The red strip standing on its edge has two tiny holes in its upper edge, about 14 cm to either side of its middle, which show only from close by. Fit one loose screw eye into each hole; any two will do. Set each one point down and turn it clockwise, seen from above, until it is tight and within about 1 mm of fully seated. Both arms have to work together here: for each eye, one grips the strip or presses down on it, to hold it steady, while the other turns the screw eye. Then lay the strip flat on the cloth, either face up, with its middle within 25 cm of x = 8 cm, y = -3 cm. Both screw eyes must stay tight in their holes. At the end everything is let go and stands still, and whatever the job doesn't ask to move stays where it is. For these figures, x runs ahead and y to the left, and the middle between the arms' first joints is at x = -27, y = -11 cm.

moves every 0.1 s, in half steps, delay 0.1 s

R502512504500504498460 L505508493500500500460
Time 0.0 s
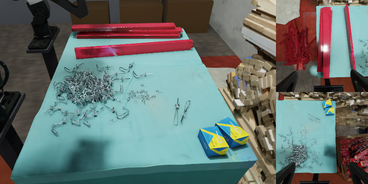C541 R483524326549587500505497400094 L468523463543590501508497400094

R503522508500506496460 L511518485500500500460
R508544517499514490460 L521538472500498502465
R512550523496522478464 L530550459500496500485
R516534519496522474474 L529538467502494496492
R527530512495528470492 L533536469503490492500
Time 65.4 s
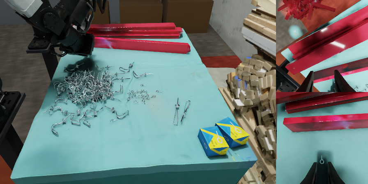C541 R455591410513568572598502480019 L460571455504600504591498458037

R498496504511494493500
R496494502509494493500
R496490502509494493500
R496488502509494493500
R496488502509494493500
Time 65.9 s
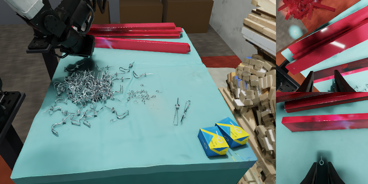C541 R455592410513567573598502480019 L460571455504600504591498458037

R496490502509494493500
R498488504510496495500
R500486504508496495500
R502486504506498495500
R502490504
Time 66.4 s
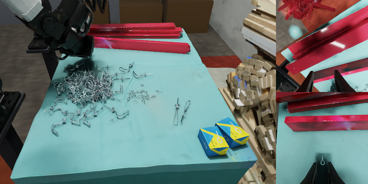C541 R454592410513565575599501483019 L460571455504600504591498458037

R500492502
R500494500
R500496500
hold
hold
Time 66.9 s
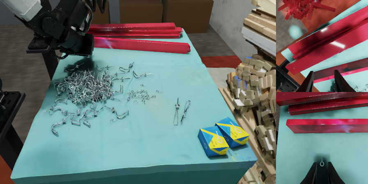C541 R454591410513564576599500483019 L460571455504600504591498458037

hold
R500512502
R500520504
R500528504
R498532504
R498534502
R500530502
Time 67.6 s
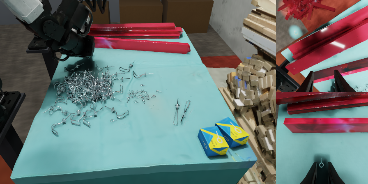C541 R455593411514563576599499483019 L460571455504600504591498458037

R500528500
R500528500
R498526498
R498524496
R495522494
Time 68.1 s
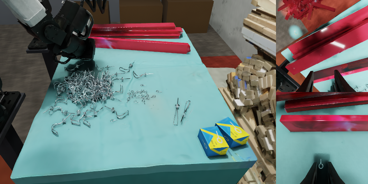C541 R455595411514563577599499483019 L460571455504600504591498458037

R498520496
R498520498
R498520498
R498520498
R498516498
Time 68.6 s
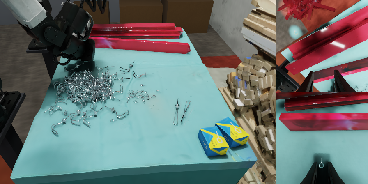C541 R455596411514563576599499483019 L460571455504600504591498458037

R500508498
R498508498
R498508496
R498508496
R498508496
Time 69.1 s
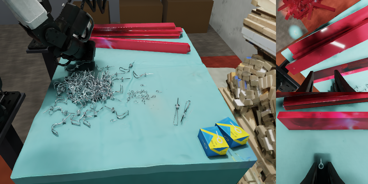C541 R455596411514563577599499483019 L460571455504600504591498458037

R498508496
R498506496
R498506496
R498506496
R498506496
R498506496
R498506496
R496506496
R496506496
R496506496
R496506496
R496506496
R496504496
R498504498
R498504498500500502495
R498504498500500502495
R498504498498500502492
R500506496498500502493
R502504496498502502494
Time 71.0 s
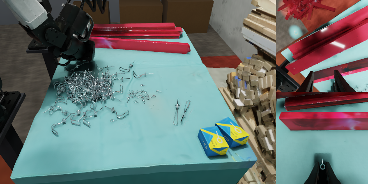C541 R454596411513562577599500484008 L460571455504600504591498458037

R504504496498502500495
R505504493498502500495
R505504493498502500495
R506504495498502500495
R506504495498502500506
R506502495
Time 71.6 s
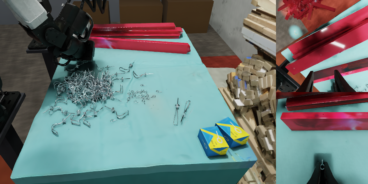C541 R454596411512562577599500484007 L460571455504600504591498458037

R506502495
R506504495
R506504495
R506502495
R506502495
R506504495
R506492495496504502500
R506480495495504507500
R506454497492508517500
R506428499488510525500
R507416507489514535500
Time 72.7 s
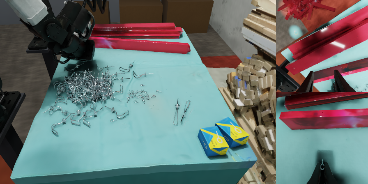C541 R453595410509570571598507481007 L460571455504600504591498458037

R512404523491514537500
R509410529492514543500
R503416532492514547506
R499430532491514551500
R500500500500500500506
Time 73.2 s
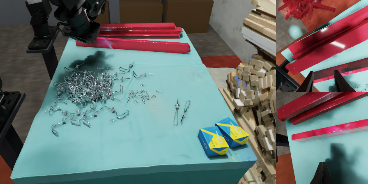C541 R456582416498578563592527470000 L460571455504600504591498458037

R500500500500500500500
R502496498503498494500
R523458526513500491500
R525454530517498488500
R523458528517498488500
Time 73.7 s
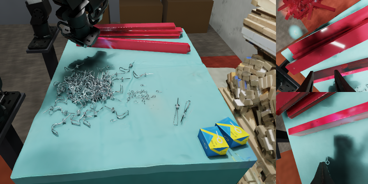C541 R453587412495582557590529467000 L460571455504600504591498458037

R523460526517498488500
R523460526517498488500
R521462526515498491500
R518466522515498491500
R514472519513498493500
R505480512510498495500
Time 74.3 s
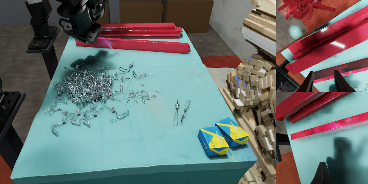C541 R456584415497580560591527468000 L460571455504600504591498458037

R503484508508498497500
R500488504
R500492502
hold
hold
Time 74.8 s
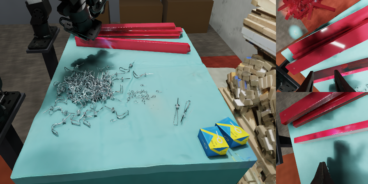C541 R456582416498577563592527470000 L460571455504600504591498458037

R500504498
R500504498
R500504496500500496519
R500504496501500494519
R499506492507498485511
R497514488512496477500
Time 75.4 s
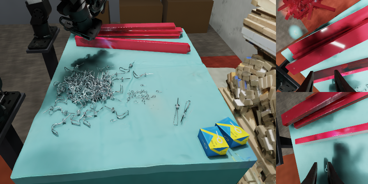C541 R456580417500575566592525472018 L460571455504600504591498458037

R495522484515494468500
R499520488519494462500
R505514493520494458500
R510510497524496454500
R512510501518498460500
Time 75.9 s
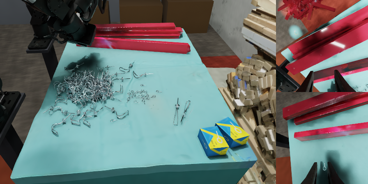C541 R454584413509566574597511478018 L460571455504600504591498458037

R510512503515498468500
R511510507512500475500
R506516503508500481500
R502528500501502488500
R500530498497502494500
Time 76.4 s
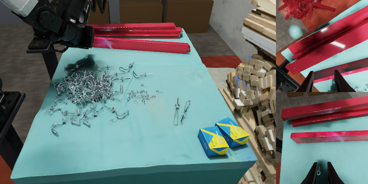C541 R456584413517557581598499480018 L460571455504600504591498458037

R498532496494502497500
R495534494492502499500
R493534493492502501500
R493536491492502503500
R493536491490502503500
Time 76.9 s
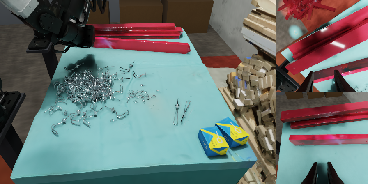C541 R456584414518555581598497481018 L460571455504600504591498458037

R493532491492502503500
R496516496
R500508498
hold
hold
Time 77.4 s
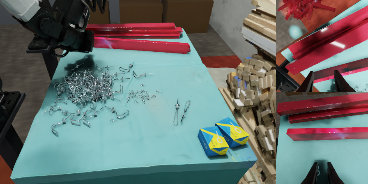C541 R456588413518558579598497480018 L460571455504600504591498458037

hold
hold
R489508487492506505500
R480516476485512509500
R480516476485512509500
R486518481489510509500
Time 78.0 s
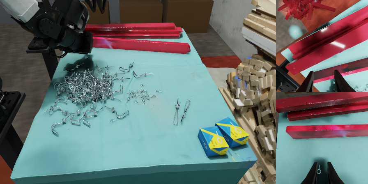C541 R454590412519562577598497478018 L460571455504600504591498458037

R495522484495508507500
R495520488495506507500
R495522494497504506500
R500516500
R500512502
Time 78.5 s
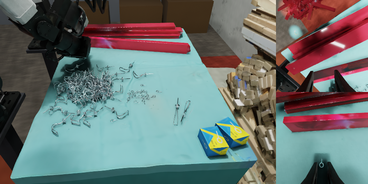C541 R453594410519565574597499476018 L460571455504600504591498458037

R500512500
R500510502
R500512502
R500510502
R500506500
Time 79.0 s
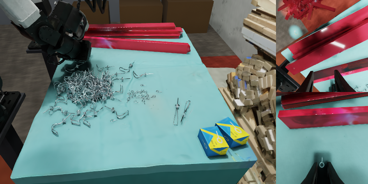C541 R453596410519565574597499476018 L460571455504600504591498458037

R498506498
R498506496
R498506496
R498506496
R498506496
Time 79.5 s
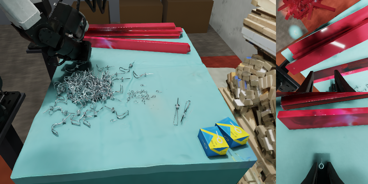C541 R453596410520564575597498476018 L460571455504600504591498458037

R498506496
R498506496
R498506496
R498506496
R496506496
R496506496
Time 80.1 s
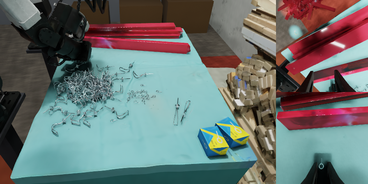C541 R453596410520563575597499475018 L460571455504600504591498458037

R498506496
R498506496
R498504496
R496504496
R498504496
R498504496
R498504496
R498504496
R498504496
R498504496
R498504496
R498504496
R498504498
R496504498
R496504498
R498504496498500500495
R498504498498500500495
R498504496498500500492
R500504496498500500494
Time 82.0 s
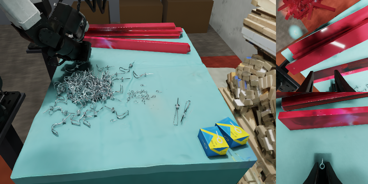C541 R452596410519563575597500476011 L460571455504600503591498458037

R500504498498500500495
R502502498500502498495
R504502498500502498495
R504502498500502498495
R502504496498502498495
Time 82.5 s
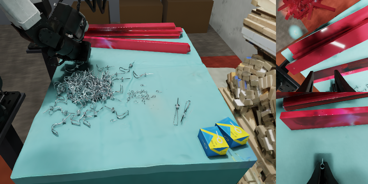C541 R452596410518563575597501476007 L460571455504600503591498458037

R502504498498502498506
R502504496
R502504496
R502504496
R502504498
R502504498
R502504498
R502504498
R502498498
R502494496
R504478498498502502500
R504464500
R507448505497504508500
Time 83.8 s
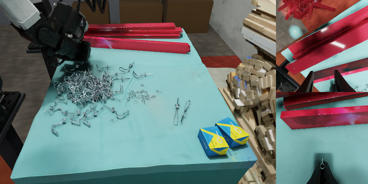C541 R451596409517565574597502476007 L460571455504600503591498458037

R511434515497506512500
R519422528498508522500
R522412540499510528500
R520408544499510534500
R516412543500512540500
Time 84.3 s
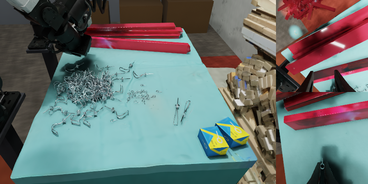C541 R452589411509575565595514471007 L460571455504600503591498458037

R512424537496512545500
R507434535495512549500
R508440539495510549500
R508440545495510549500
R511448553495512549500
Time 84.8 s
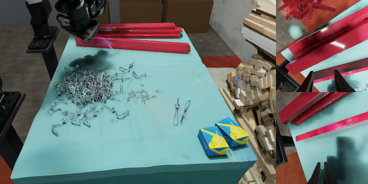C541 R454581416492582557585535462007 L460571455504600503591498458037

R511452557497512549500
R509456555496512545500
R511458553498512542500
R510458545501510532500
R508460537504508526500
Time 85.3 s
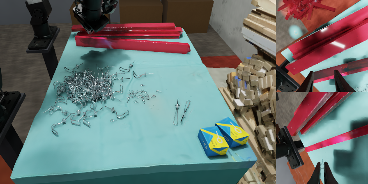C541 R456578425474582551571552452007 L460571455504600503591498458037

R506462526494542541500
R508464523481578558500
R512466523469606573500
R516466525463622580500
R519466526460628584500
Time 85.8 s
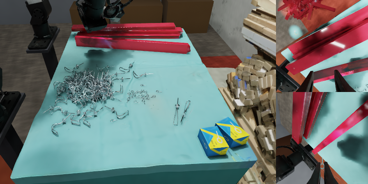C541 R455578425468583547526555420007 L460571455504600503591498458037

R519466526460632586500
R521466526458634586500
R521466526458634586500
R521472532467612571500
R522478538477588554500
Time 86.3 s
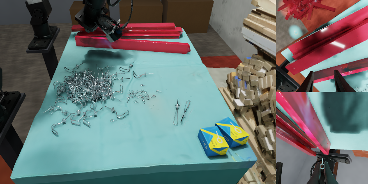C541 R456578425465582545440517422007 L460571455504600503591498458037

R522484542488568539500
R522486544495552531500
R522482544500540520500
R522484542507526511500
R522484540512516503500
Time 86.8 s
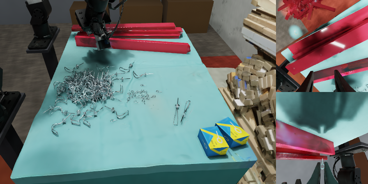C541 R456581426462582543417490445007 L460571455504600503591498458037

R522482540516510499500
R519484536516506497500
R517490533516504497500
R515490531514502497500
R513488529514502497500
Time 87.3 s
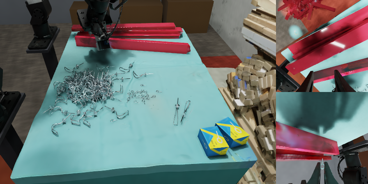C541 R457581427464581545415491448007 L460571455504600503591498458037

R511488527514502499500
R511486527514502497500
R510486525514500497500
R510484525514500497500
R508486523512500499500
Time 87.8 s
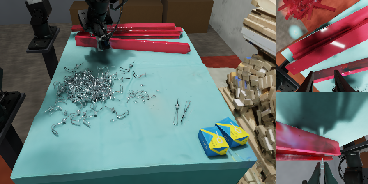C541 R458581428464581547415492448007 L460571455504600503591498458037

R506488518508500499500
R505490512
R505492508
R505492508
R505492506
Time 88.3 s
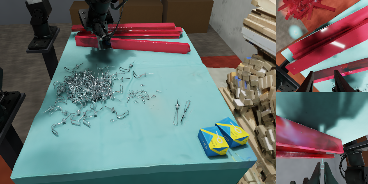C541 R458581430464579549415493448007 L460571455504600503591498458037

R504492504
R502496502
hold
hold
hold
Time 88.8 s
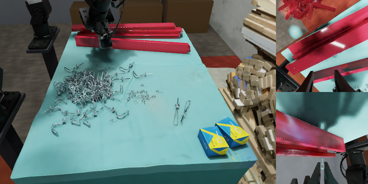C541 R459580431464579550415495448007 L460571455504600503591498458037

hold
R496508502
R497514506
R496516504
R496518504
R498516502
R498518500
R496520498
R494524497
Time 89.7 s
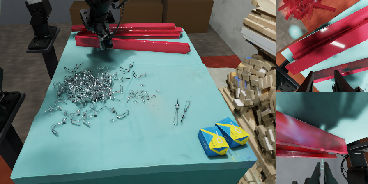C541 R459581432465579551415495448007 L460571455504600503591498458037

R493526495
R491528493
R491530489
R489528489
R489526489
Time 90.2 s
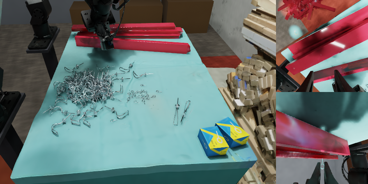C541 R460582433465578551415497448007 L460571455504600503591498458037

R491522489
R489522489
R489522487
R489522487
R491518491
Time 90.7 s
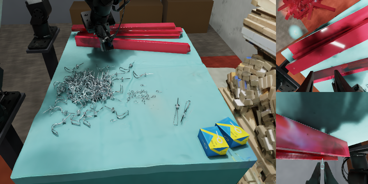C541 R459584432465578551415495448007 L460571455504600503591498458037

R495512494
R500506498
hold
hold
hold
R500502498500500500530
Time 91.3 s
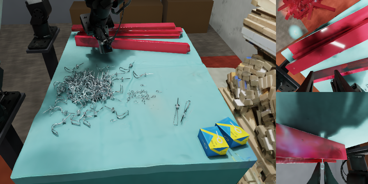C541 R458585431464579550415495448007 L460571455504600503591498458037

R500502498500500500530
R502500498500500500517
hold
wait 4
R504492498500500498506
R504484498500500498506
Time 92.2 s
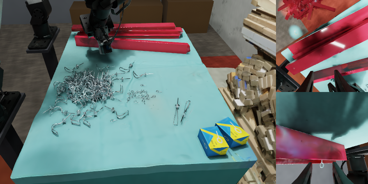C541 R458585431464579550415494448038 L460571455504600503591498458037

R511468493
R519452490499498494500
R535444487495494486500
R551444483490488479500
R566458478483484471500
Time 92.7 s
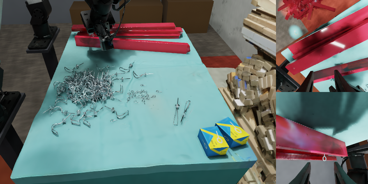C541 R462580432467581549416499446041 L460571455504600503591498458037

R572484471473478468500
R573506465467476467515
R572512459463474467515
R574506457463474465508
R576500457464474463500
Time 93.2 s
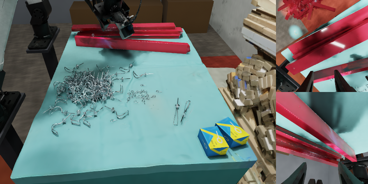C541 R477578432481592535424509435055 L460571455504600503591498458037

R578500456464474461500
R578500455462474461500
R582502456462474461500
R582500456462474463500
R584500454462474461500 L500500496500496500500
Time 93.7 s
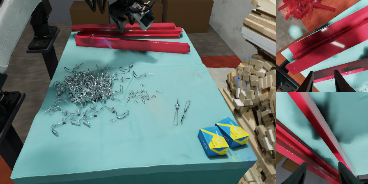C541 R493578431501598519438516423055 L460571455504600503591498458037

R584498454460474462500 L499500490500490500500
R584498454460474462500 L496502478498478500500
R586496456460474462500 L493504467496468500500
R586496452460474462500 L488506459494456501500
R586496452460476462500 L486508455492448503500
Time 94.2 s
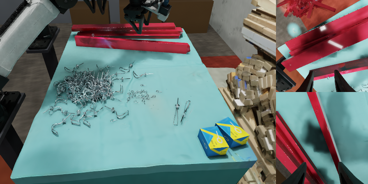C541 R508578430524597506455517412055 L461571451505600503595497468037

R586494450458476460500 L481512450490444503500
R588492454458476460500 L479512448490442505500
R590490457460476460500 L477512446490440505500
R593486465464476459500 L479510450490440505500
R580482474473484464500 L481510464490454505500
